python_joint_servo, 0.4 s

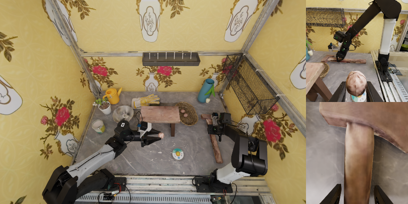R joints -15 93 47 -18 -6 -13, 345 -385 28, 45 -1 -89, -2 -100 0, 47. L joints -35 65 34 26 54 3, 189 14 266, 3 -100 -5, -100 -3 3, 28. Camera -95 25 890, 63 3 -77, 1 -100 -2
right.servo_j([-0.270, 1.625, 0.825, -0.318, -0.111, -0.223])
right.gripper.move(0.047)
left.servo_j([-0.603, 1.126, 0.587, 0.453, 0.947, 0.048])
left.gripper.move(0.028)

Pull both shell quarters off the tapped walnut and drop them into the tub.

right.servo_j([-0.272, 1.660, 0.804, -0.230, -0.138, -0.231])
right.gripper.move(0.065)
left.servo_j([-0.602, 1.102, 0.589, 0.482, 0.979, 0.038])
left.gripper.move(0.018)
